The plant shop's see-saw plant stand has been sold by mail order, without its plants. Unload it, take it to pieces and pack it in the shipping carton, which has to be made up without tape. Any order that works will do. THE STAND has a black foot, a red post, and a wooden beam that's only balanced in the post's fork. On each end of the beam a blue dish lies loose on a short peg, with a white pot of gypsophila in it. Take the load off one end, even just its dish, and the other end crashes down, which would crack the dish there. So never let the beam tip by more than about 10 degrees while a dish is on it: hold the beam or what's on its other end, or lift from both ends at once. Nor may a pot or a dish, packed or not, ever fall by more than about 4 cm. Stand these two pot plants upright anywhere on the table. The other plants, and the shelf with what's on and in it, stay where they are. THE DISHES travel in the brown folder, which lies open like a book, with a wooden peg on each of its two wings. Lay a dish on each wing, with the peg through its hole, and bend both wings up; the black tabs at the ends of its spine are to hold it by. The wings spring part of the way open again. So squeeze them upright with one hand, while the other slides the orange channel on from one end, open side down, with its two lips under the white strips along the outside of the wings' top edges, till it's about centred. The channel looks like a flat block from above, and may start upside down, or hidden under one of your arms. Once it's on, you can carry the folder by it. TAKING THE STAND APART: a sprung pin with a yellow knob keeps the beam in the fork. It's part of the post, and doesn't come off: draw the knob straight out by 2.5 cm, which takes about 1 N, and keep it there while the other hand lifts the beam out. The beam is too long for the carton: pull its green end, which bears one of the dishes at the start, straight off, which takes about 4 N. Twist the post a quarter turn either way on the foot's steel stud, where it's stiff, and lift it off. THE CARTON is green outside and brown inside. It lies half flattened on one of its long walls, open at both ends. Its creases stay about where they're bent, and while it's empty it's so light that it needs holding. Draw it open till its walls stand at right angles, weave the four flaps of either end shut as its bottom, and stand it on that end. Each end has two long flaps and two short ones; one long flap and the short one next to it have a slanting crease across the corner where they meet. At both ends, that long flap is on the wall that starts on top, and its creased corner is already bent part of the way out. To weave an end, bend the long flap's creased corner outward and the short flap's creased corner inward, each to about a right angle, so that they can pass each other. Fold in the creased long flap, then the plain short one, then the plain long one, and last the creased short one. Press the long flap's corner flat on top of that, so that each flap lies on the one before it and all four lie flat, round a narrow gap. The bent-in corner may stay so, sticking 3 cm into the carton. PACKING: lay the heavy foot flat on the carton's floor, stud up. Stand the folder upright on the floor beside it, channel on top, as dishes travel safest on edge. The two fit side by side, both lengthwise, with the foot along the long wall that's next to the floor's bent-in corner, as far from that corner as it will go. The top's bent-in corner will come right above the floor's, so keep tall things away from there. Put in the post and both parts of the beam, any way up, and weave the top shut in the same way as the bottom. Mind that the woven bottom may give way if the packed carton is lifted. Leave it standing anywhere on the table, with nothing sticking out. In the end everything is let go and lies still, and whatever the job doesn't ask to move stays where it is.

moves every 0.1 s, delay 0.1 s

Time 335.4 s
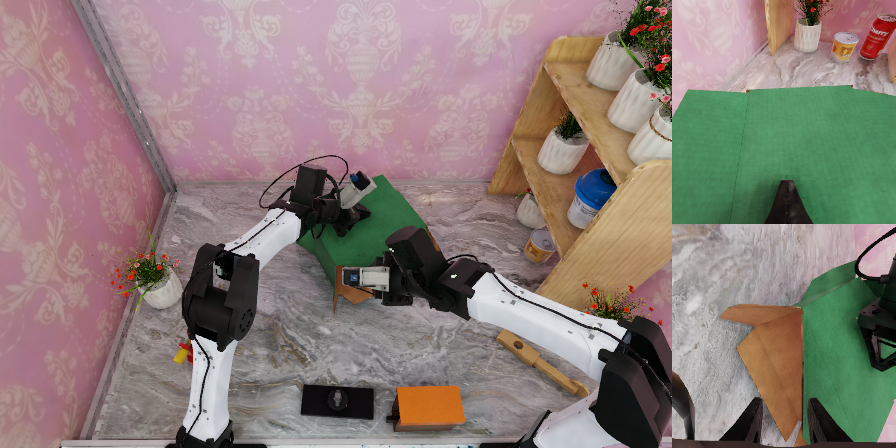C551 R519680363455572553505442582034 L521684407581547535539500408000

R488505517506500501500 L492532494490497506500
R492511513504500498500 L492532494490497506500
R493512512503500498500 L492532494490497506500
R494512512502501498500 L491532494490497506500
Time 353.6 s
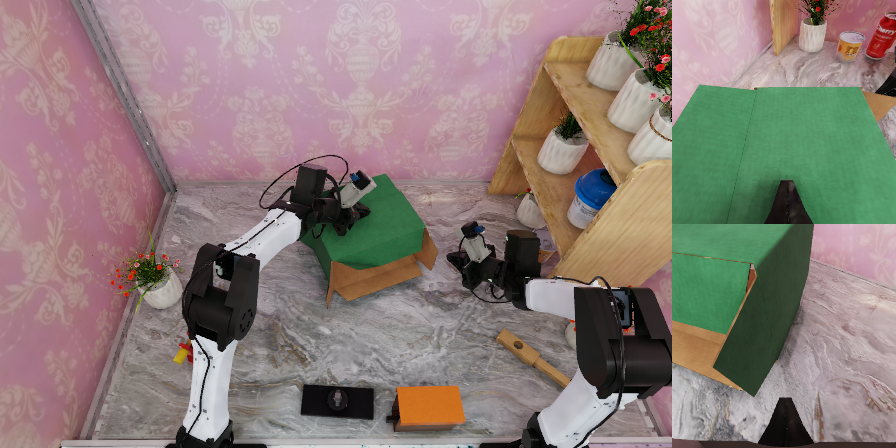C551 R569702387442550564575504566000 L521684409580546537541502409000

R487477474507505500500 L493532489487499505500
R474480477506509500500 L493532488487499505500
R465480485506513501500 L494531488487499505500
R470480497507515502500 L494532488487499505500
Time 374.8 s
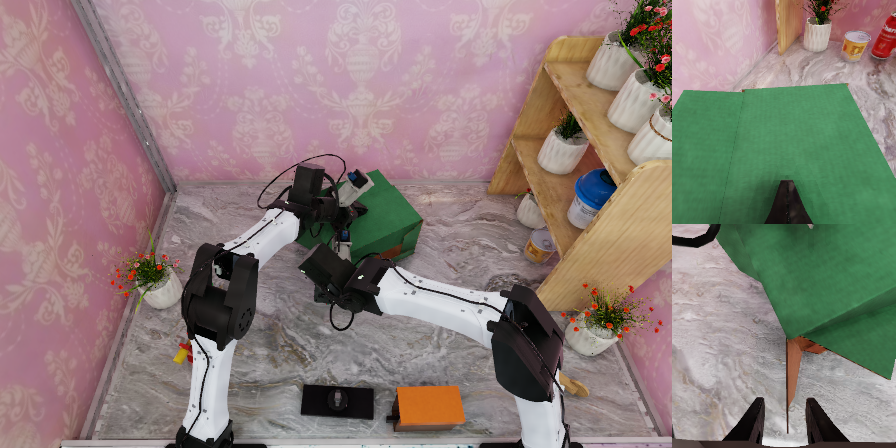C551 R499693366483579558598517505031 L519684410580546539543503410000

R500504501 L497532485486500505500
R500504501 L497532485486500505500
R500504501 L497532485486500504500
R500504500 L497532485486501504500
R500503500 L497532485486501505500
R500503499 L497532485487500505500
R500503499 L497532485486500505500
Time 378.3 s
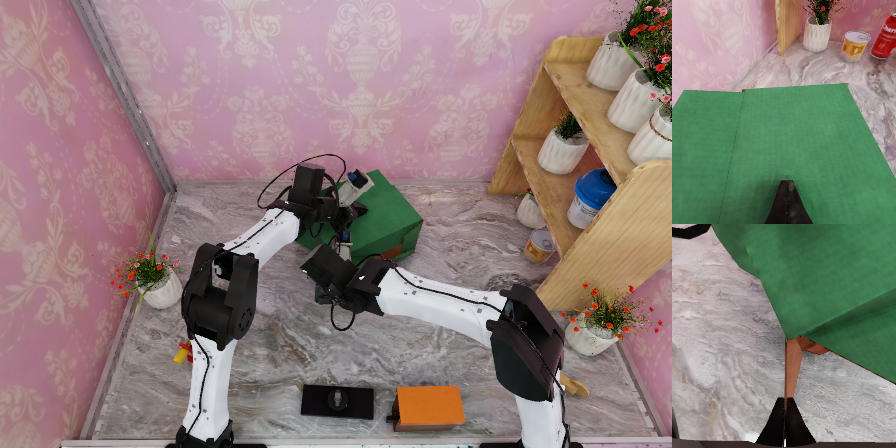C551 R498694366479579558598521507002 L519684410580546539543503410000

R499500501506488521498 L497532485487500504500
R499499501507488520498 L497532485487500505500
R499500501507488520498 L497532485486500505500
R499500501508487520498 L497532485486500505500
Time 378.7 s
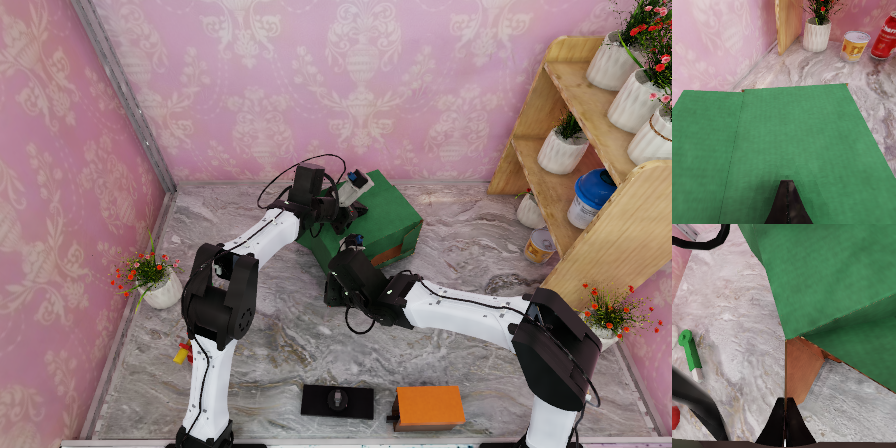C551 R498695366452566558587545521002 L519684410580546539542503410000

R499499501509487521498 L497532485486500504500
R499500502510488521498 L497532485486501504500
R499500502511488521498 L497531485487501505500
R498499502512489521498 L497532485487500505500
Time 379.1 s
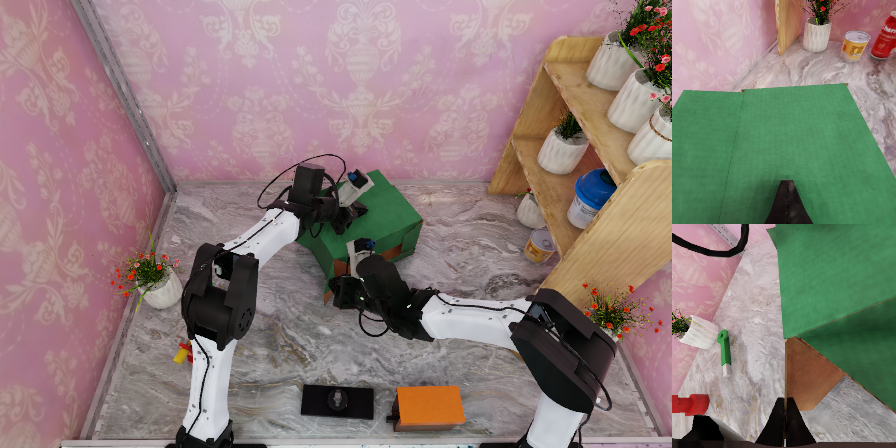C551 R497695366432548556572560535002 L519684410580546539542503409000

R497499503513489521498 L496532486487500505500
R496499504514490521498 L496531486487500505500
R496499504514490521498 L496532486487500505500
R497499504513492519498 L497531486487500505500
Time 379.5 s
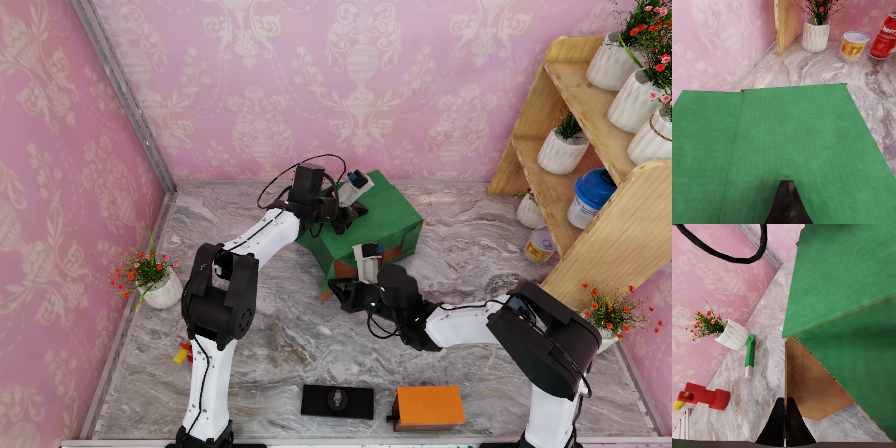C551 R496696367419525552553568550002 L519684410580546539542503409000

R498498502512493516498 L497531485487500505500
R500498500508495511498 L497532485487500505500
R501498499505497508498 L497532485486500505500
R502498499503499505514 L497532485486500505500
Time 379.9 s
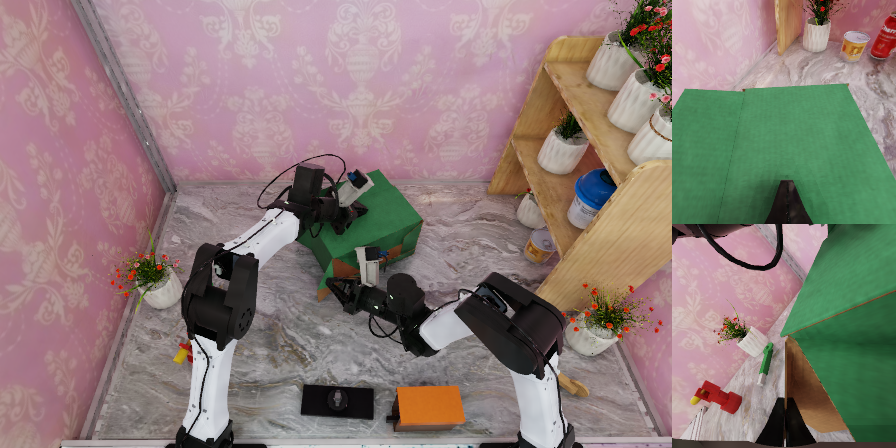C551 R495696368414511549542569558002 L519684410580546539542503409000

R502498499502499503505 L497531485487500505500
R502497499 L497532485487500505500
R501495498501500503500 L497532485487500505500
R502497499 L497531485487500505500
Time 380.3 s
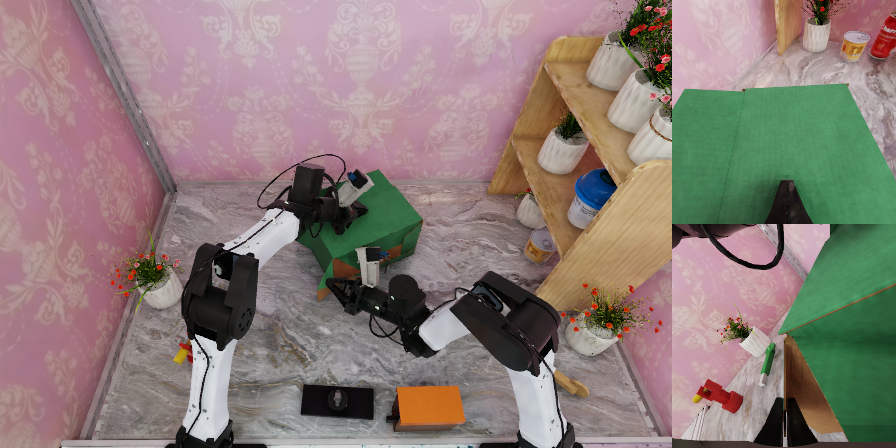C551 R495697368413509548540569560004 L519684410580546539542503409000

R502497499 L497532485487500505500
R502497499 L497531485487500505500
R502497499501500502510 L497532485487500505500
R502497499501500502510 L497532485486500505500
R501497499501500502505 L497532485486500505500
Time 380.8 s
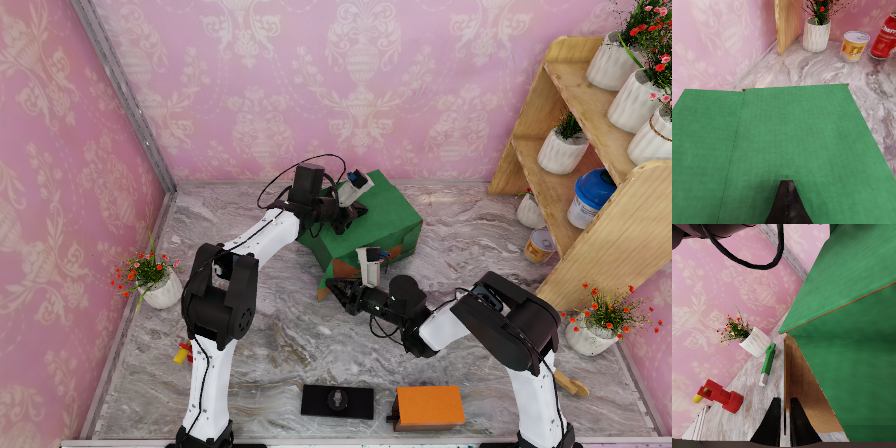C551 R496697368413509548540570560013 L519684410580546539542503409000

R500496499 L497531485487500505500
R500497499 L497532485487500505500
R500497499 L497532485487500505500
R503497498501500502509 L497532485486500505500
R505497496501500502509 L497532485487500505500
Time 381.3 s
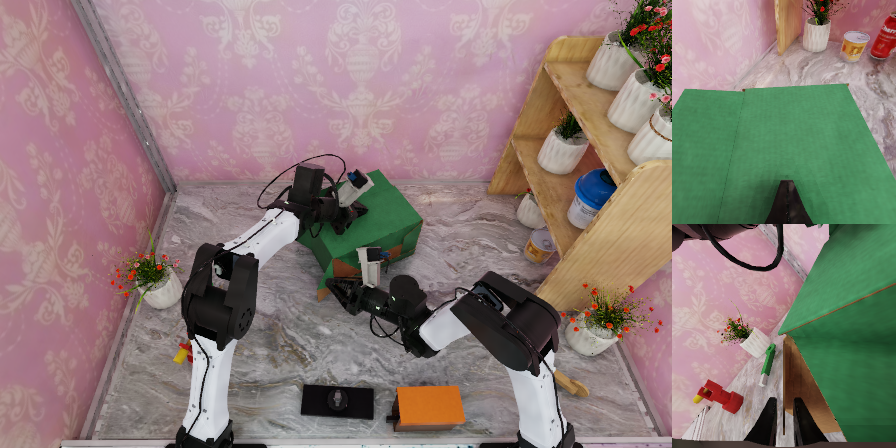C551 R496696368413509548540569560015 L519684410580546539542503409000

R517496489500500502505 L497532485487500505500
R526493483 L497532485487500505500
R525478476501503499500 L497531485487500505500
R517458473503506497500 L497532485487500505500
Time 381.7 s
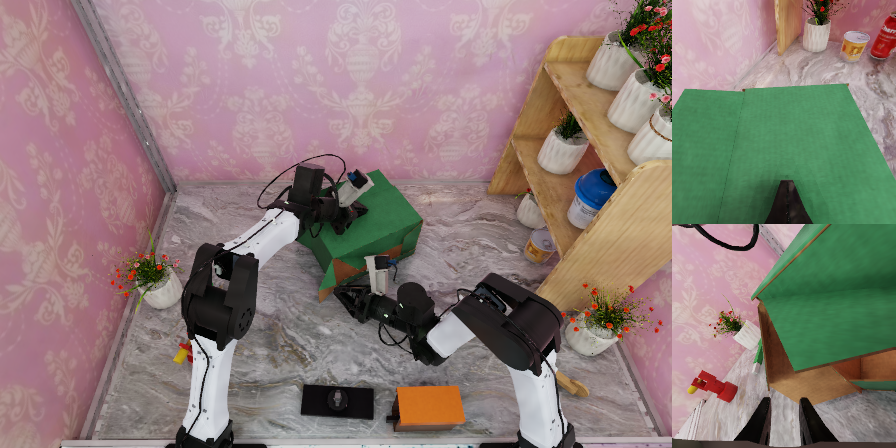C551 R504702364415516550545571555022 L519684410580546539542503409000

R502446471505509493500 L497532485487500505500
R492453468503513487500 L497532485487500505500
R489480470498516480487 L497531485487500505500
R491502476495520475487 L497532485486500505500
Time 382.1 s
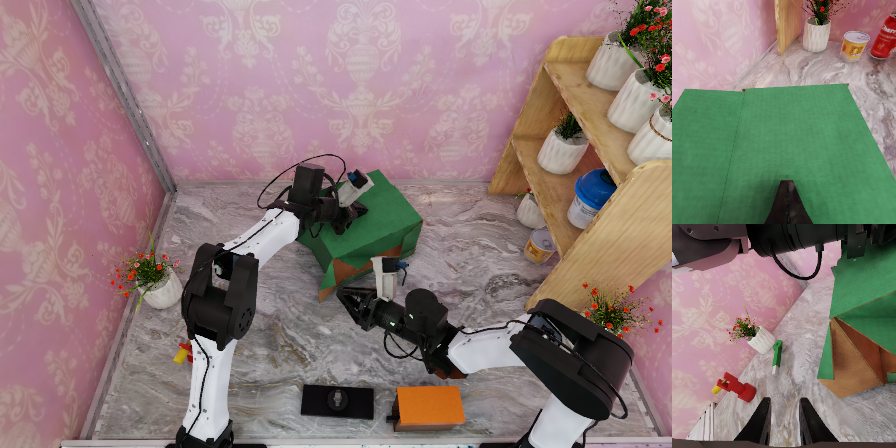C551 R501684352419516556551566555016 L519684410580546539542503409000

R493514485495522473485 L497532485487500505500
R494517488496523473492 L497532485487500505500
R495519493497523474500 L497532485487500505500
R494522496497524476500 L497532485487500505500
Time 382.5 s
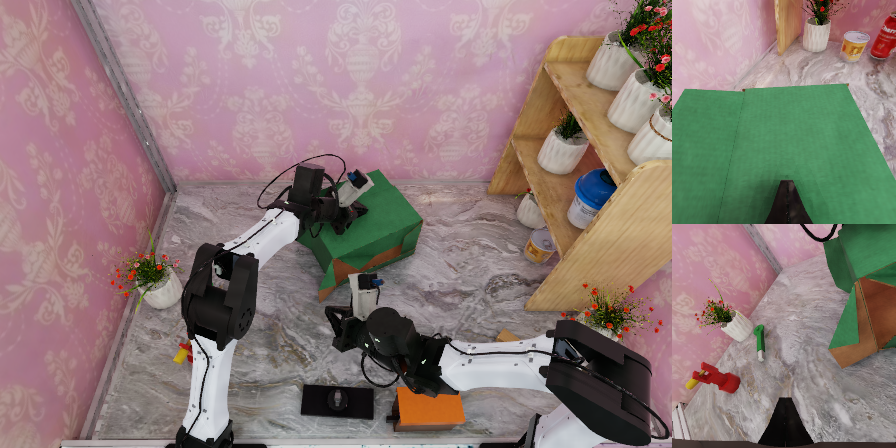C551 R494686345435537566573552543000 L519684410580546539542503409000

R494532502497524475500 L497532485486500505500
R495537504497523475500 L497531485487500505500
R496535511497523476500 L497532485487500505500
R497532516497522477500 L497532485487500505500
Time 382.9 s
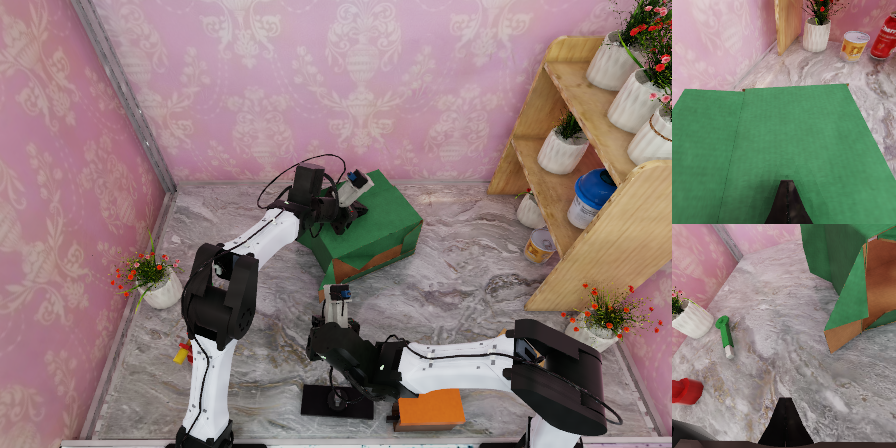C551 R488696345456550574589537528000 L519684410580546539542503409000

R499528524498521477500 L497532485486500505500
R502524525498518478500 L497532485486500505500
R507519521499515481500 L497531485487500505500
R512513520499513484500 L497532485487500505500
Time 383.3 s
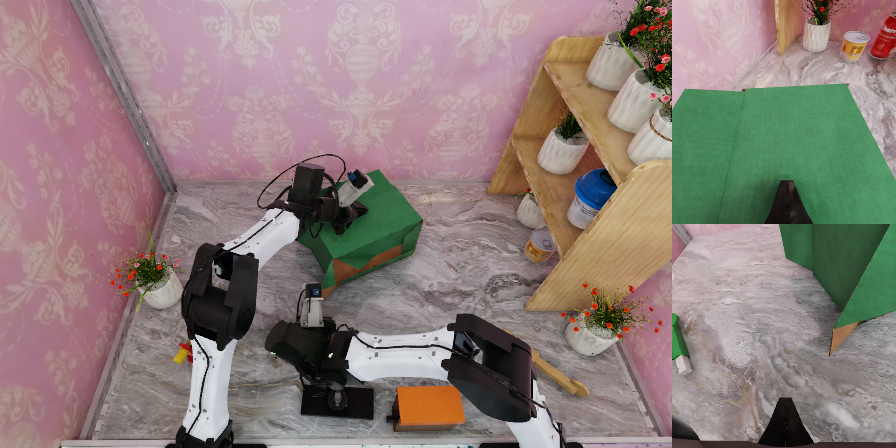C551 R481706352481560578598517510000 L519684410580546539542503409000

R514508519500511487500 L497532485487500505500
R511504518500509489500 L497532485486500505500
R509503515501507490500 L497532485486500505500
R508502512501506491500 L497532485487500505500
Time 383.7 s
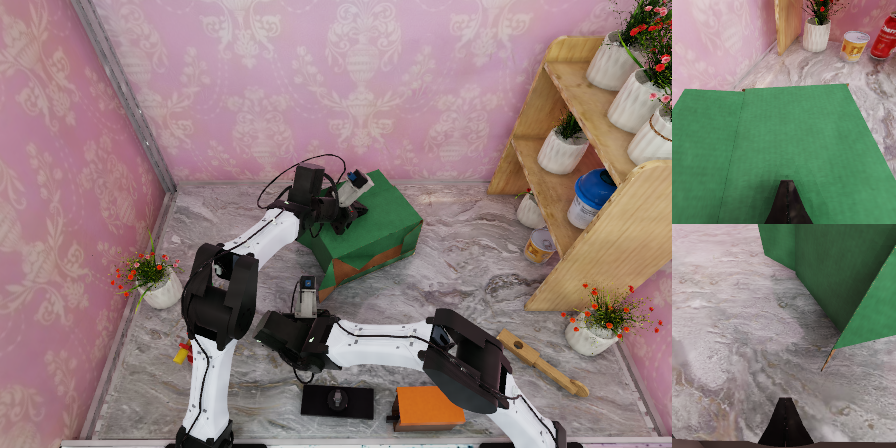C551 R483709358492562578600509502000 L519684410580546539542503409000

R507502510501505492500 L497532485486500505500
R506501509501505493500 L497532485487500505500
R506500510501505494500 L497532485486500505500
R506500510502505494500 L497532485487500505500
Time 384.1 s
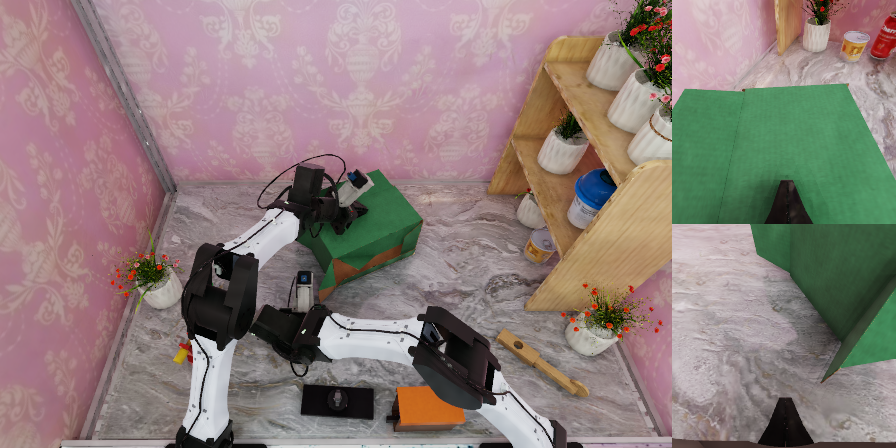C551 R482710361498563577600504499000 L519684410580546539542503409000

R506499508502504494500 L497532485487500505500
R506499505502503495500 L497532485486500505500
R506498502502503496500 L497532485486500505500
R506497501502503497500 L497532485487500505500
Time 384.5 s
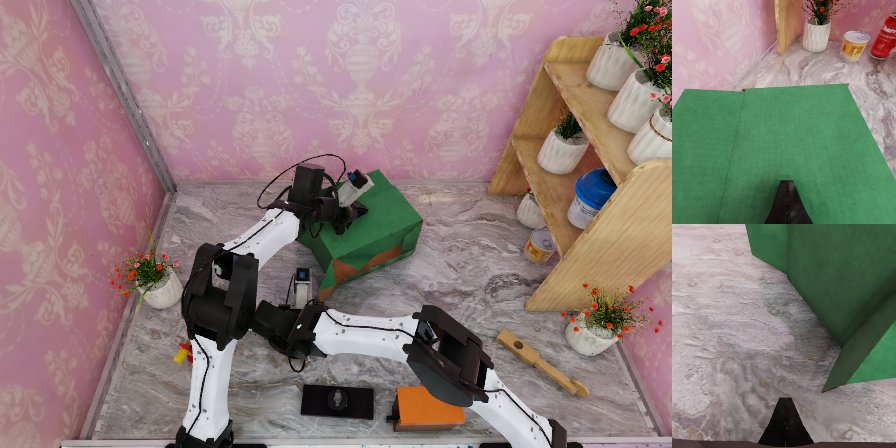C551 R483711362501564577600501497000 L519684410580546539542503409000

R505496502502503497500 L497532485487500505500
R504496502502502497500 L497532485486500505500
R504496502503502498500 L497532485486500505500
R504497502503502498500 L497531485487500505500
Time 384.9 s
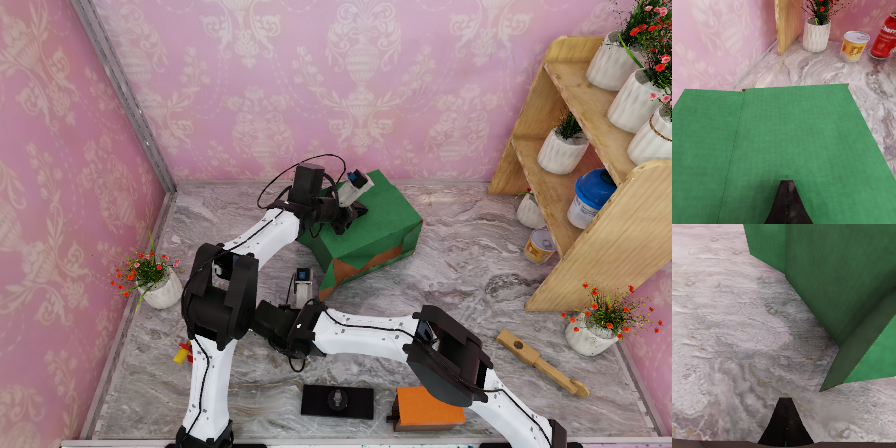C551 R483711362502564577600501497000 L519684410580546539542503409000

R504497502503502498500 L497532485487500505500
R504497502502502498500 L497531485487500505500
R504497502502502498500 L497532485487500505500
R504497502502502498500 L497532485486500505500
R504497502502502498500 L497532485486500505500
R504497502502502498500 L497531485487500505500
R503497502502502498500 L497532485486500505500
R502498501 L497532485487500505500
R502499501 L497532485487500505500
